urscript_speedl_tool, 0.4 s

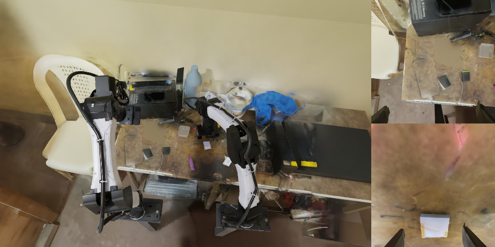R 125 940 493, 3 99 -13, 99 -1 15, 58. L -214 667 446, 3 88 48, 100 -1 -5, 92. Camera 970, 2 85 53, 100 -2 0

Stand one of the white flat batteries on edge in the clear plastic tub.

speedl(in_tool([0.004, 0.000, 0.027, 0.00, 0.00, 0.00]), a=5) # right
rq_move(95) # right
speedl(in_tool([0.000, 0.000, 0.000, 0.00, 0.00, 0.00]), a=5) # left
rq_move(0) # left
